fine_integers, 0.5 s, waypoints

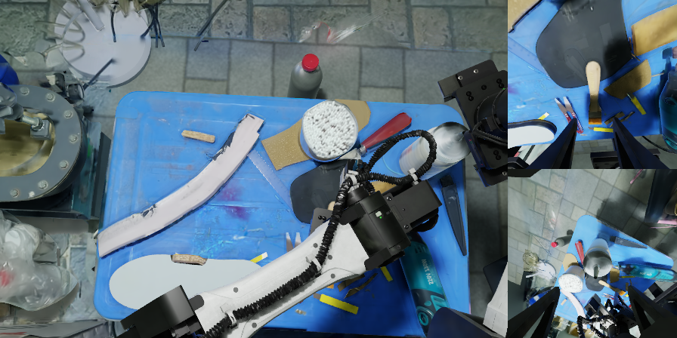R 402 -306 220, 14 -3 -99, -88 -45 -11, 94. L 254 -161 65, 1 0 -100, -12 -99 0, 47. Camera 204 -33 826, 20 1 -98, 7 -100 0
40219,-30558,22001,-26276,16171,-2093,9400,25413,-16120,6498,31316,-1884,142,4727

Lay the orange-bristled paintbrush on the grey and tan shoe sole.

40217,-30557,22001,-26276,16171,-2092,9400,24764,-16210,1365,31443,-1534,2,4691
